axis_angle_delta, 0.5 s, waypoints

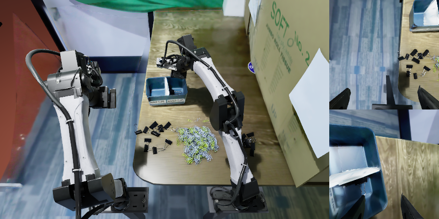R 559 17 176, 48 41 -78, 87 -12 48, 48. L 267 280 321, 48 3 -88, 3 -100 -2, 92. Camera -149 42 866, 57 2 -82, 0 -100 -2

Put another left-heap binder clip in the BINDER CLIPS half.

right position: -9.9 6.7 -1.6; rotation: 0.31 0.52 -0.80 48.2; gripper: 5.8
left position: 0.0 0.0 0.0
